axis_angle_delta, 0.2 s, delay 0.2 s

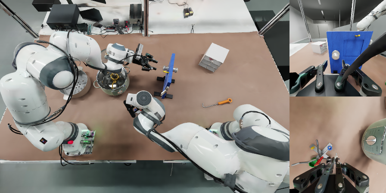R 199 72 96, 20 13 -97, 80 55 24, 6. L 462 -56 205, -20 -94 -28, -98 21 0, 56. Camera -51 22 935, 35 1 -94, 0 -100 -1

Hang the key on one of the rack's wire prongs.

right position: 0.0 0.1 0.0; rotation: 0.85 0.49 -0.21 0.5; gripper: 0.0
left gripper: 5.6
